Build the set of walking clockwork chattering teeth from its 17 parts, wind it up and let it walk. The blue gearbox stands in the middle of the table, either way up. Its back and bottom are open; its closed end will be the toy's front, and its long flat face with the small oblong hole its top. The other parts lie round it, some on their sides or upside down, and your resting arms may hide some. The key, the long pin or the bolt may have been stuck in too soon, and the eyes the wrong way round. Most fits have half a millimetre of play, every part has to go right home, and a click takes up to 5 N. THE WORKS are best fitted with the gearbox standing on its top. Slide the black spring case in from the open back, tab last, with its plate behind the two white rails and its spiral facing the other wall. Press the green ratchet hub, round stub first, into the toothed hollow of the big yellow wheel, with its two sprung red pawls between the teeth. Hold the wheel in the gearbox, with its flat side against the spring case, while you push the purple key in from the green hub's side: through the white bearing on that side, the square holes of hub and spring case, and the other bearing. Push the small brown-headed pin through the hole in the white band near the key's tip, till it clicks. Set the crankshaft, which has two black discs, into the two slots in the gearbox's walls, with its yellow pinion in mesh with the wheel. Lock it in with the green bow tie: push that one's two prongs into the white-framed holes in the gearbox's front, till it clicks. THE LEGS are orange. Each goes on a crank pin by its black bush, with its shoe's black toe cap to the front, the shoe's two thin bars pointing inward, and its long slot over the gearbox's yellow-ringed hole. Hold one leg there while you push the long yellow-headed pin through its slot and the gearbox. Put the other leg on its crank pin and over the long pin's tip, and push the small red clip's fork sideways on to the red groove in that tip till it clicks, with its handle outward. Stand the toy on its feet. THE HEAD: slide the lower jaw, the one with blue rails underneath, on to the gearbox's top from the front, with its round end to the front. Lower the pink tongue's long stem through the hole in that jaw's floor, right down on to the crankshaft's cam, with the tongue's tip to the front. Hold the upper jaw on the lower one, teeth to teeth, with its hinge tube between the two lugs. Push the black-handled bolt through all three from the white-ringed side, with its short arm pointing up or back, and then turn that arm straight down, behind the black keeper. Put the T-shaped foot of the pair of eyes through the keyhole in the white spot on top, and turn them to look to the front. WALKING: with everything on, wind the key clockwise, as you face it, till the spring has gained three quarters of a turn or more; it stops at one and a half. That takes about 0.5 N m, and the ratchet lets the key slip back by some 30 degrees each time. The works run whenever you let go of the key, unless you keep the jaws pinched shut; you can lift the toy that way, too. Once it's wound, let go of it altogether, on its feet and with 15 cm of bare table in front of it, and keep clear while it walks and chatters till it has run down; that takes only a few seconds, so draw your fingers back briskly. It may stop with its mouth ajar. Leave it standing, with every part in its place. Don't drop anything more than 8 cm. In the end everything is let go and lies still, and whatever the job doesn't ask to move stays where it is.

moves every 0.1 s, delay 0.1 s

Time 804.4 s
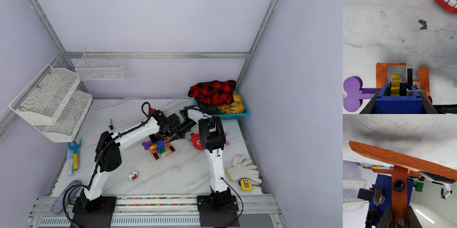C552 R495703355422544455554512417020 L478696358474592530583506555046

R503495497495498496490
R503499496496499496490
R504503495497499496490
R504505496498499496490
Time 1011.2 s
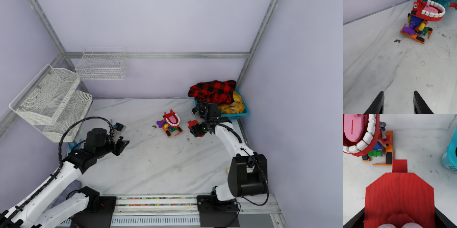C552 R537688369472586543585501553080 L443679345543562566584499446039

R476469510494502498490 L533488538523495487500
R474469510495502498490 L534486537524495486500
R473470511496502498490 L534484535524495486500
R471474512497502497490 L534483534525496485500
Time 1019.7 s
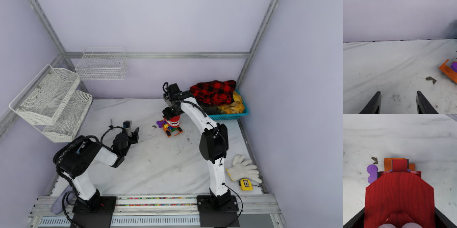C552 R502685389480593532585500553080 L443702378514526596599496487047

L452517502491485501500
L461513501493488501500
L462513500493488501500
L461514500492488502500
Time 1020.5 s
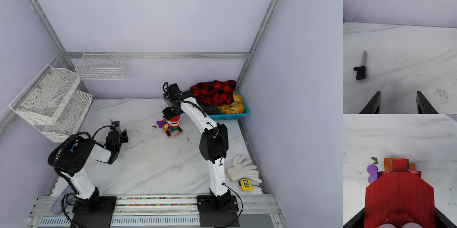C552 R502685389480593532585500553080 L420711380492541591599498510047

L462511506493488501500
L465512505494488501500
L476511501495492501500
L480513500494493502500
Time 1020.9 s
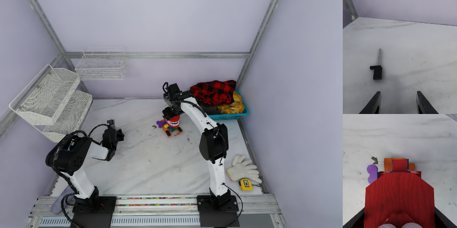C552 R502685389480593532585500553080 L411713382483545588598499520047

L481511500495493502500
L479510501495493502500
L480509501496493501500
L481508501496494501500
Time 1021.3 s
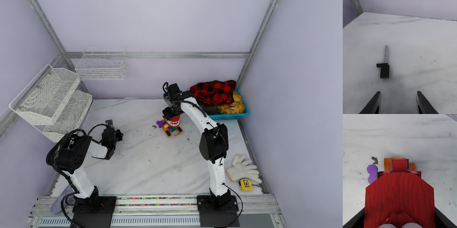C552 R502685389480593532585500553080 L407715382479548585597500524047

L483508501496494501500
L483508501496494501500
L484508500496494501500
L486508499497495501500
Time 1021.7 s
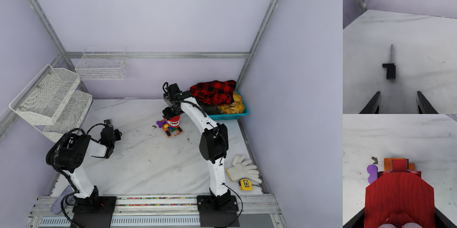C552 R502685389480593532585500553080 L404716383476549584596501527047

L488507499497496501500
L490505499498496501500
L491504500498497501500
L492503500499497501500
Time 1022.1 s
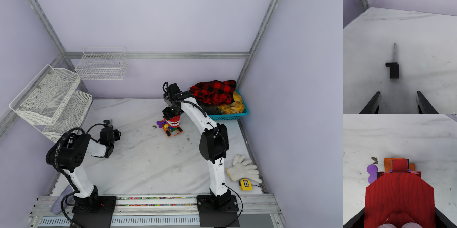C552 R502685389480593532585500553080 L403717383475551583596501528047

L492503500499497501500
L493503500499497501500
L496502500
L498501500
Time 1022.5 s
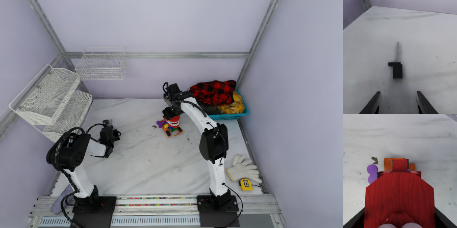C552 R502685389480593532585500553080 L401718383473551582595502530047

hold
hold
hold
hold
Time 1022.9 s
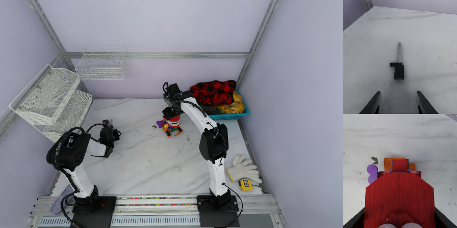C552 R502685389480593532585500553080 L401718383472551581595503531047

L497505506500501499500
L495508512501502498500
L496508513501502498500
L499504514503503498500
L502498515504504499500
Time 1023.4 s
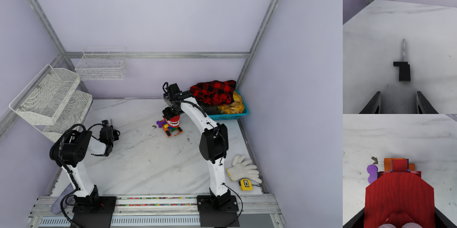C552 R502685389480593532585500553080 L398723384471554579594503533047

L502497516505504499500
L501497515504504499500
L502498513504504500500
L502500511503504500500
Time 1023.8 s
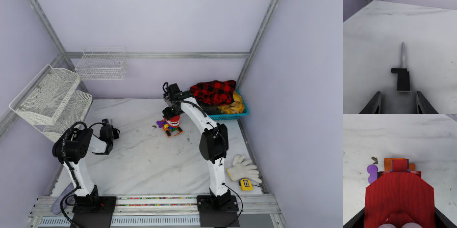C552 R502685389480593532585500553080 L397723388472552580595501533047

L502501510502504500500
L502502508501504500500
L503502505500504501500
L504502503500504501500
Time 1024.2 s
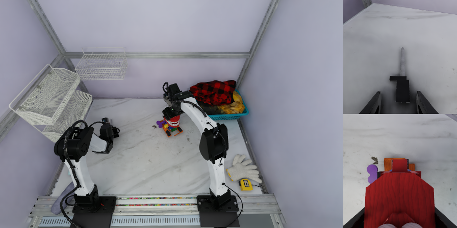C552 R502685389480593532585500553080 L397723391472550582595500533047

L504502501500503501500
L504502501500503500500
L504502500499503500500
L504502500499503500500
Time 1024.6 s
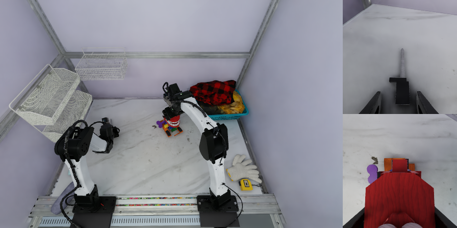C552 R502685389480593532585500553080 L397723391472550582595500532047

L504502500499503500500
L504502500
L503502500
L502502500
L501502499
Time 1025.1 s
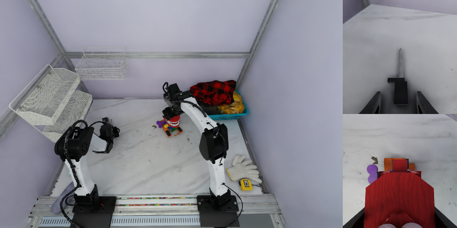C552 R502685389480593532585500553080 L397723392473550582595500531047

L501502499
L500502499
L500502499
L500502499
L500502499
hold
L500502499
hold
L500502499
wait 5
L500501499500500500460
L500501499500500500460
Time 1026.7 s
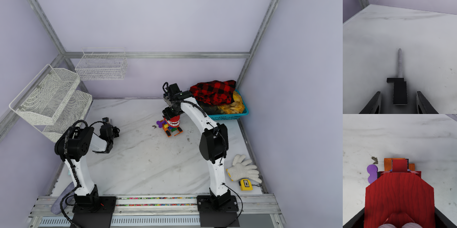C552 R502685389480593532585500553080 L397723392474550583595500530038

L501502499499500500472
L501501499499500500484
L501502499499500500484
L501501499499500500484
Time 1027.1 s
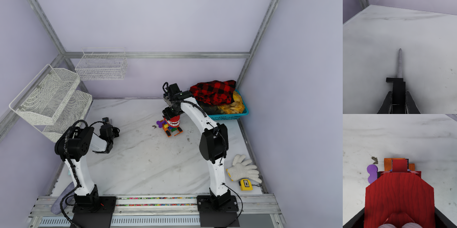C552 R502685389480593532585500553080 L397723392474550583595500530017

L501502499
L501501499
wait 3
L499502499
L499502499
L500501499
hold
L500491498
L499481498
L506472497500504500490
L512463498501507500490
L524457499504513501490
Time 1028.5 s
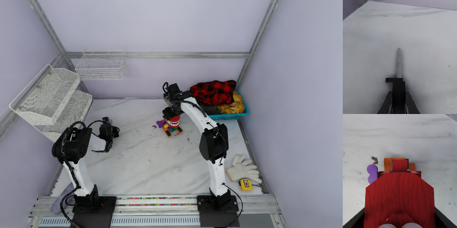C552 R502685389480593532585500553080 L398722390476555580596501528017

L533452500507518501490
L541451499509523501490
L544453499509525501490
L545454499509526501490
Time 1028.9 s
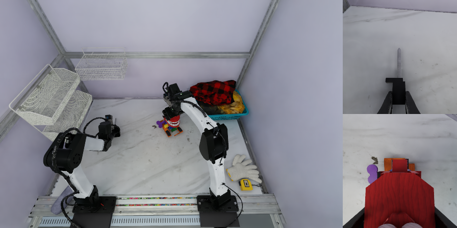C552 R502685389480593532585500553080 L407715388491557582599500512017

L546454499510526501490
L533460501510519501490
L533459501510520501490
L536458502511521500490
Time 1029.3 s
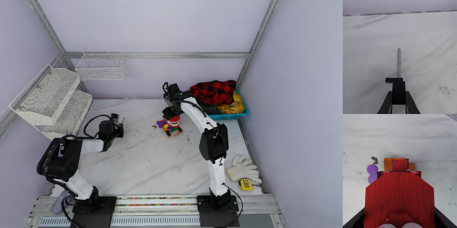C552 R502685389480593532585500553080 L419709385510558581599499489017

L530458505512517500490
L535452507514519499490
L538448508514521499490
L544445507515524499490
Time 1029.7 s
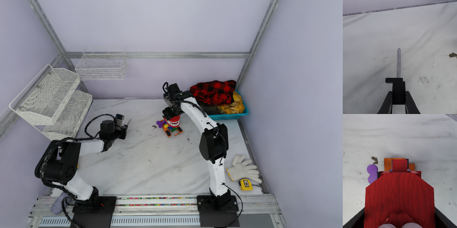C552 R502685389480593532585500553080 L428708382524560576596497472017

L548443506515527498490
L549447504515527498490
L549450502514528498490
L549452500514528498490
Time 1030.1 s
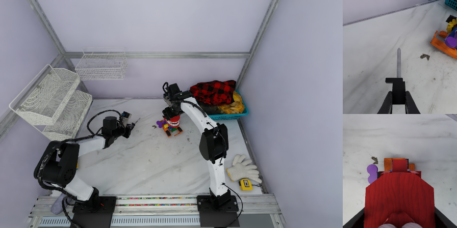C552 R502685389480593532585500553080 L441702381543558569586496449017

L549454500513528498490
L548458499513528497490
L545465499512526497490
L534473500510520498490
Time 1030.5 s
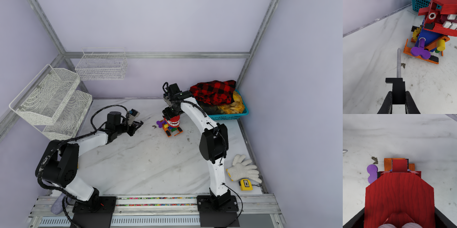C552 R502685389480593532585500553080 L455694379561555557570496429017

L529477502510516498490
L526476505510513497490
L525474507511512497490
L520474508511509497490
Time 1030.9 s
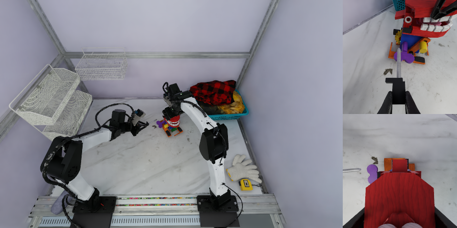C552 R502685389480593532585500553080 L463694378569555546559495419017

L517474510512507497490
L515475512511504497490
L516475513511503496490
L515475514511503496490
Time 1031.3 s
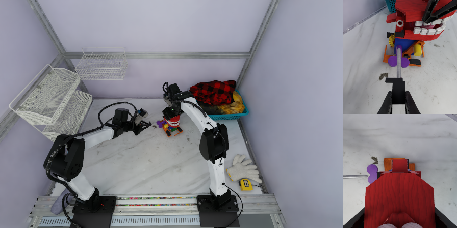C552 R502685389480593532585500553080 L466694378571555543554495416017

L514474515511502496490
L514473517511502496490
L512473515511501496490
L509474513511501496490
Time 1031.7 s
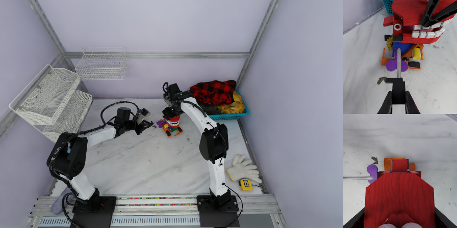C552 R502685389480593532585500553080 L469694379572555542553495415017

L507475511511500496490
L506475511511500496490
L506476512511500496490
L506476511511500497490
L505476511510500497490
L504478511510500497490
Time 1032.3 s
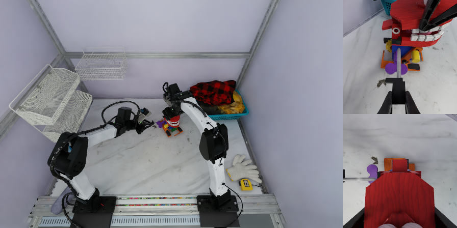C552 R502685389480593532585500553080 L470693379573554542552496415017

L502481509508500497490
L501486506506499498490
L500490504504499499490
L500491503504500499490
